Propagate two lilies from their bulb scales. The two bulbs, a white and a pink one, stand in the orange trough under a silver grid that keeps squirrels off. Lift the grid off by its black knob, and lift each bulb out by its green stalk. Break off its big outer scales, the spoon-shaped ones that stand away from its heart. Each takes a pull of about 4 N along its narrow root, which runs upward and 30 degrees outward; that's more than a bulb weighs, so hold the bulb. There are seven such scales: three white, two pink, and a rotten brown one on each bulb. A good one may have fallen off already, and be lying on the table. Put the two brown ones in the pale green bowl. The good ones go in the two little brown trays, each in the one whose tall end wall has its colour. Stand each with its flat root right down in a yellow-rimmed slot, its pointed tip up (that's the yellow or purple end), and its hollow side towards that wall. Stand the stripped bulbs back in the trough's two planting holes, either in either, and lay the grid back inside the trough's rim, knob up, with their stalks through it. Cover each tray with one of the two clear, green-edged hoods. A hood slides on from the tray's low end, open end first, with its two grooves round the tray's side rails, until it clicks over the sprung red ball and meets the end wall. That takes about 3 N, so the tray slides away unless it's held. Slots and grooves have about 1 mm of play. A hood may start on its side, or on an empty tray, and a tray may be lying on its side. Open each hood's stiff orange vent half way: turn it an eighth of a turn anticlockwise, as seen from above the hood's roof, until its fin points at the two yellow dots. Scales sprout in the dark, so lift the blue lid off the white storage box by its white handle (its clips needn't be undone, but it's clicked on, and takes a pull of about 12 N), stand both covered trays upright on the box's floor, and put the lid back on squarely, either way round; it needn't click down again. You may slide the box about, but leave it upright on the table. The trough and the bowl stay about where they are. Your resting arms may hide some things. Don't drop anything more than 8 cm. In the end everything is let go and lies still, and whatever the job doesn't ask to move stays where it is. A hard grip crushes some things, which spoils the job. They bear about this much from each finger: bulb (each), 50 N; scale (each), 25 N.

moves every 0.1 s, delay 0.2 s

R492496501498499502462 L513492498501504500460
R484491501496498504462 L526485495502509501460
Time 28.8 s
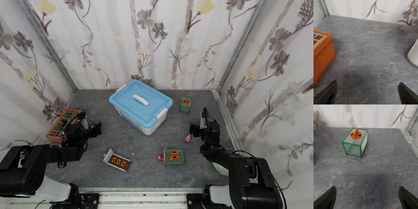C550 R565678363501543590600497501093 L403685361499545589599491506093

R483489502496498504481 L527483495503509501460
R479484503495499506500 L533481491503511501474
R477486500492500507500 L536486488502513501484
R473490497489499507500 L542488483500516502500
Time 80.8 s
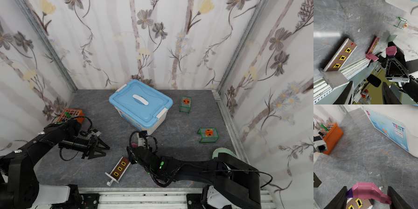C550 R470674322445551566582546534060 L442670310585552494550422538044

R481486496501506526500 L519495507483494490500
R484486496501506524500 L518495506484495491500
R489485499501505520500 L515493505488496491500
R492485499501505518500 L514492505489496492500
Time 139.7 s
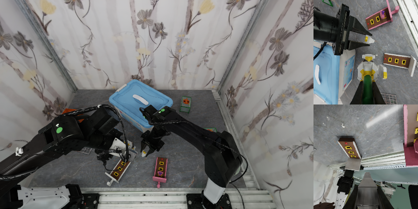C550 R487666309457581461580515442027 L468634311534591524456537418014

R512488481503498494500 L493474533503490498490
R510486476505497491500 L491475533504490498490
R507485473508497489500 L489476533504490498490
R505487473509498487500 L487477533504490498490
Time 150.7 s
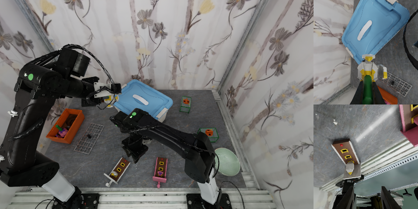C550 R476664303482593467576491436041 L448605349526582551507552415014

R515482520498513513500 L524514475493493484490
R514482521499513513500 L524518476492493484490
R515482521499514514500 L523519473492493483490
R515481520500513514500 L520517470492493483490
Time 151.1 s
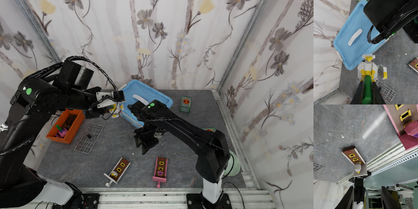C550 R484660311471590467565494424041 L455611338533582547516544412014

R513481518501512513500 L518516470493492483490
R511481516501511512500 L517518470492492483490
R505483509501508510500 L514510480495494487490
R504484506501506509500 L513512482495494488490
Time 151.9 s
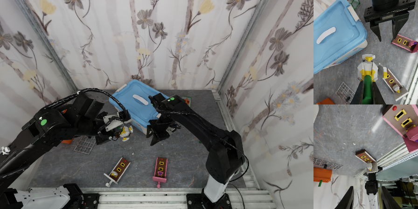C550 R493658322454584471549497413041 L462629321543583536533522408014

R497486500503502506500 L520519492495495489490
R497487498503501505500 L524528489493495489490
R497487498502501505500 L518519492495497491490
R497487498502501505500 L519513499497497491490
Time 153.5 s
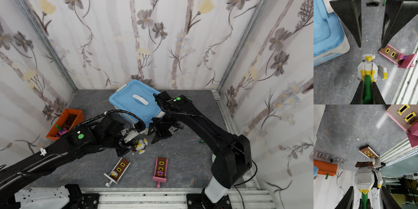C550 R493654322448582475545502411041 L477649318551581528543504410014

L504503499
L503504498
L503504498
L503504498
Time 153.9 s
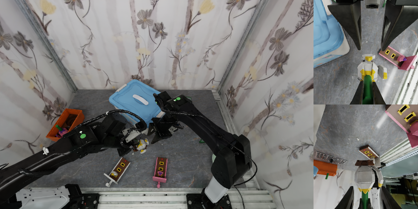C550 R493654322448582475545502411041 L478649318551581528543504410014

L502503498
hold
hold
hold
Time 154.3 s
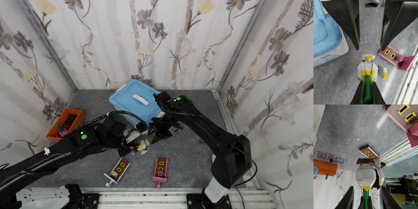C550 R493654322448582475545502411041 L478651318552581528543504410014

hold
hold
hold
hold
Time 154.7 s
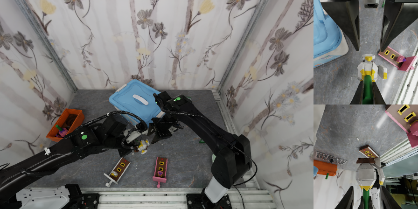C550 R493654322448582475545502411041 L479651318552581528543503410014

R497507500
R494512499501501501500
R493515499
R492512499503501503500
R491505500504501504500
R491501501505501504500
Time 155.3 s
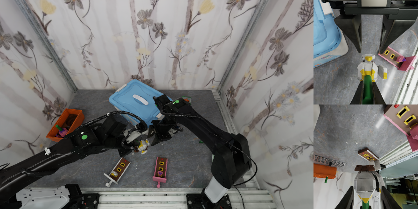C550 R493659322448582474544500410041 L479651318552581528543503410014

R491498501505500504500
R492496501505500504500
R493497500504500503500
R493497499503500503500
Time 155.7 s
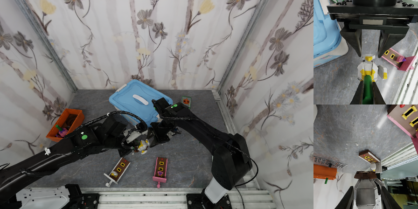C550 R492663321447581476544502410041 L479651318552581528543503410014

R494495499503500502500
R495494499503500502500
R497493500503500502500
R498493500
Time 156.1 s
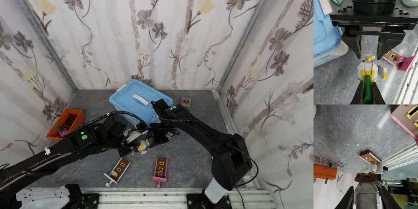C550 R490664321446581476544503410041 L479651318552581528543503410014

R498493499
R498493499502500502495
R499494499502500501495
R499496500501500501493
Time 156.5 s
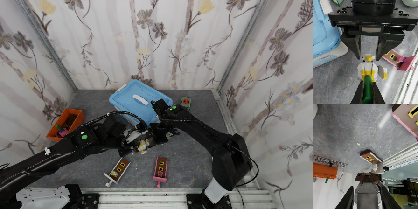C550 R490664321446581477543504410040 L479651318552581528543503410014

R499499500500500500495
hold
hold
hold
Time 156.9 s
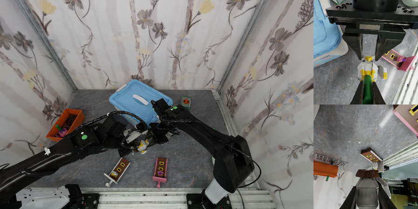C550 R490662321445581478543505410032 L479651318552581528543503410014

hold
R500500501500500500495
R500500501500500500495
R500500501500500500494
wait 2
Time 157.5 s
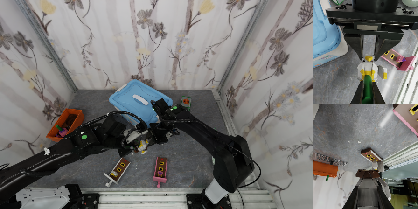C550 R490662321445581478543505410027 L479651318552581528543503410014

hold
R500500501500500500507
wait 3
R502495501
R504490502
R505486502
R505484501 L499502501
R506483501 L499505501
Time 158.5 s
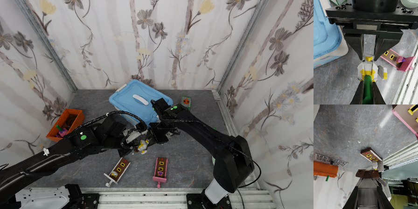C550 R490661321446581478543505410027 L479650318553580528543503410014

R505481501 L497507500499499503490
R502483501500498503500 L496508499498499504490
R500486499500498504500 L494510498497499505490
R498488499500498504500 L492512498497499506490
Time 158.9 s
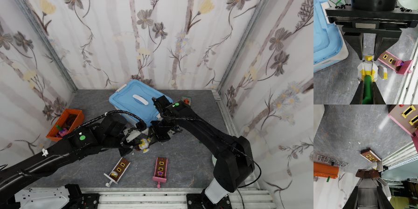C550 R493658322448583479543504410027 L481647318557577530542504409014

R497489499500499505500 L492513497497499506490
R496489500500499505500 L493511498497499505490
R496489500500499505500 L493511498497499505490
R496489500500499505500 L493511498497499505490
R499494500 L497505499
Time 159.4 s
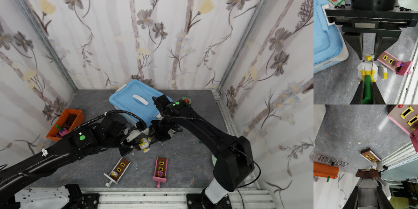C550 R493658322448582478543504410027 L480648318556578529542504409014

R502502498 L509485505505501493490
R503504498 L516476509507501488490
R503504498 L516476509507501488490
R503504498 L516477509507501489490
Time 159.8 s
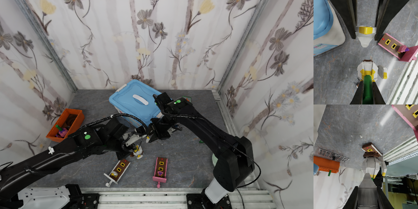C550 R491654322444580478544506410027 L475656315544587523543502410014

R503504498 L514480507506501490490
R502504498 L512484506504501492490
R502503499 L509489505503501494490
R501502500 L506493503502501497490
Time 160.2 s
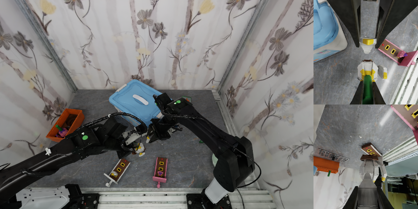C550 R492655322444580477544505410027 L477652317550582527543503410014

L503496502
L501497501
hold
hold
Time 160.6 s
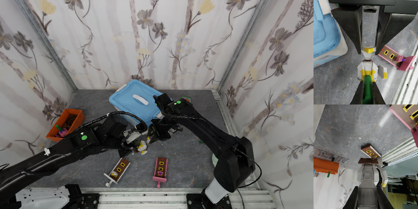C550 R492655322445580478544505410027 L479650317553580528543503410014

L499502499
L499502499
L499502500
L499502500
L499502500
L499502499
L499502500
L488493504501496499490
L476484509502493498490
L477484508502493498490
R495503496501497498500 L471485509501491499490
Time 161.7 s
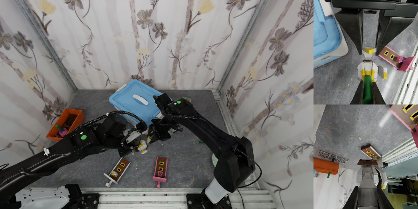C550 R492655322445581478544505410027 L477649319553580530545504411014

R490507492502494496500 L467489510499490501490
R488508490503492495500 L465493510498489502490
R484511487504490494500 L461491512498487502490
R482514487504489492500 L461490510498487501490
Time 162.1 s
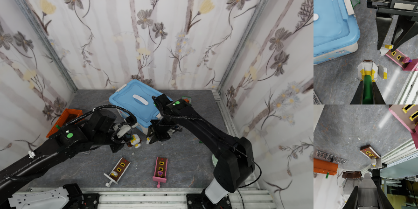C550 R491656320447582477546505411027 L469644323551578536554504416014

R480517487505488491500 L459489511498486501490
R479519486506487491500 L459489515498485501490
R480519486507487490500 L462490517497486502490
R480517487507487491500 L466491518497486502490
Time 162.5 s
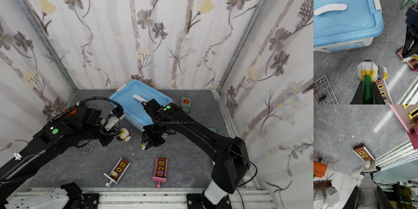C550 R486659314455586475556505418027 L456640328544578544567504426014

R480517487508487491500 L469492522496487502490
R481517486508487491500 L470495525496487502490
R482518485508486491500 L470495527496486501490
R479518484509485491500 L470495527496487501490
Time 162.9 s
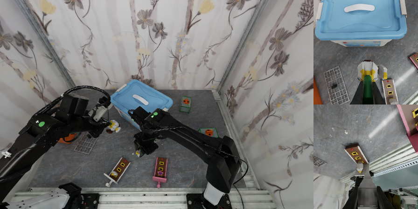C550 R480663307466591475568505426027 L444634335536578551578505438014

R476520482510484491500 L471494527496487500490
R479518486509487492500 L477497522497490500490
R474520491508488493500 L483501515497492500490
R468521498507490494500 L486503510496494500490
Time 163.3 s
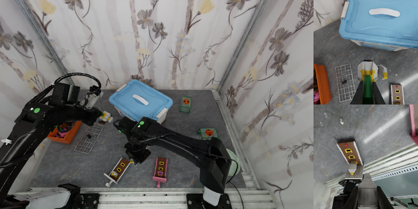C550 R474667299476594478579506439027 L433630344527579556587505451014

R463523500507491494500 L487502510497494500490
R462527503505493495500 L490503508497496500490
R466527505504495495500 L495505503497497500490
R471524509503497496500 L499506501497499500490
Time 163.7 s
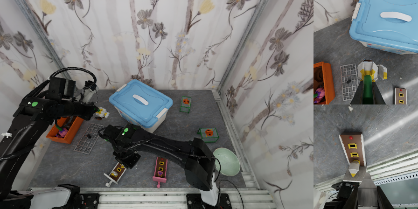C550 R464672296481597482585506447027 L429629348523579557590505457014

R482518507502498497500 L500506500497499500490
R490520504501498495500 L499506500
R494522502500498495500 L499506500
R492524502500498494500 L500505500
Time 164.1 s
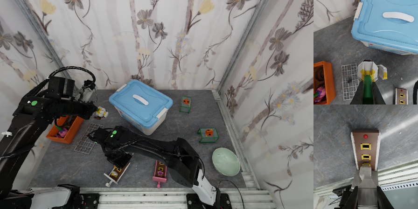C550 R455677298483597483586506449027 L428629349523579557590505458014

R494524501500498494500 L500503500
R495522500500498495500
R498519499500498495500
R498518500500498495500
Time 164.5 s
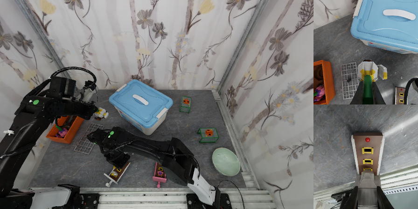C550 R454682299486597483586503449027 L428630349522580555590504458014

R498520500500498495500
R498521500499498495500
R499520500500498495500
R498516500500498496500
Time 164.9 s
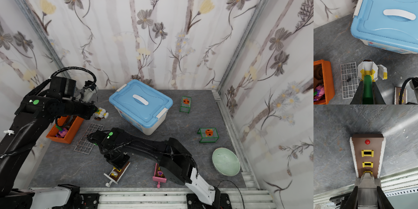C550 R454684299488598482586502449027 L428630349522580555591503458014

R498513500500498497500
R498511500500498497500
R498511500500498497500
R498511500500498497500
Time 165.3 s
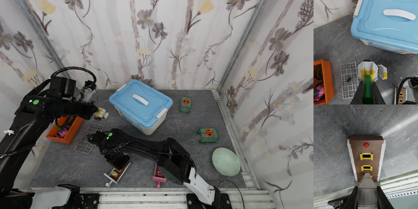C550 R454686299489598482586500449027 L428630349522580555591503458014

R499512499500498497500
R501511499500499497500
R501506499
R501502499
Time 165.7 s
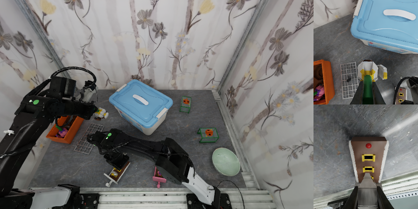C550 R453688299490598481586499450027 L428630349522580555591503458014

hold
hold
hold
hold
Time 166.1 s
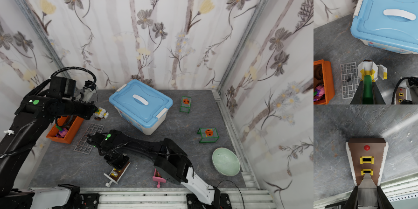C550 R453689299492598482587498450027 L428630349522580555591504458014

R500500500
R500501501
R500503501
R499505501500500499500
R499507501
R499509501499500498500
R499507500
R499505500
R499504499
R499504497500499499500
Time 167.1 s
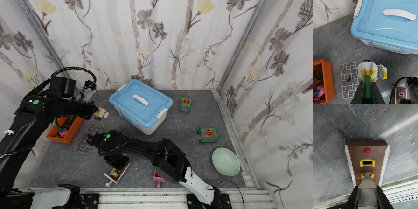C550 R453691299493598481587497450027 L428630349522580555591504458014

R498504495
R497504494500498500500
R497503494
R497503495
R497503496
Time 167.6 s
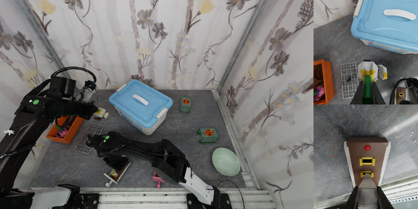C550 R453691298494598482587497451027 L428630349522580555591504458014

R497504496
R498505499495500502500
R499506501492500503500
R500507503489500505500
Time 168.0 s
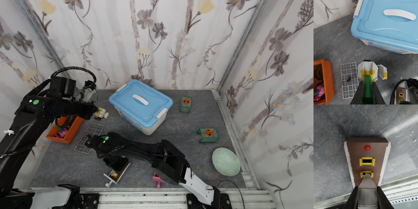C550 R453691297494598482588497452027 L428630349522580555591504458014

R500509504487501506500
R501508503489501505500
R501508501492500503500
R501507499495500501500
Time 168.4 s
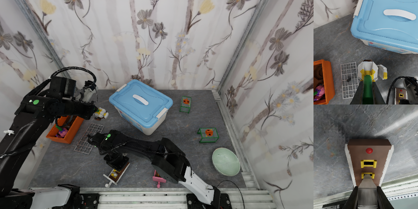C550 R452691298490596475588497453027 L428630349522580555591504458014

R501507499497500500500
R501506500497501500500
R501505500497501501500
R501505499
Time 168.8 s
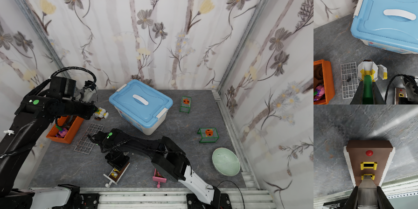C550 R452692298489595472588496453027 L428630349522580555591504458014

R500504500
hold
hold
hold
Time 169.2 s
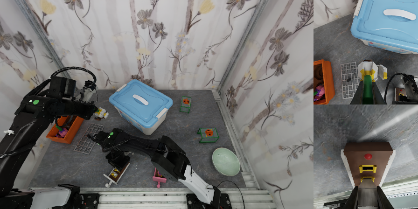C550 R453693298488595470588496452027 L428630349522580555591504458014

hold
R500501500500500500514
R500501499500500499514
R501501499500500499509
hold
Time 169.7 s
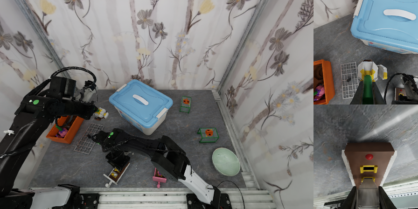C550 R452693298488595470588496452036 L428630349522580555591504458014

R501497500
R501497500
R500482501502500502500
R498467502503500504500
R498463502503500505500
R498455505503500505500
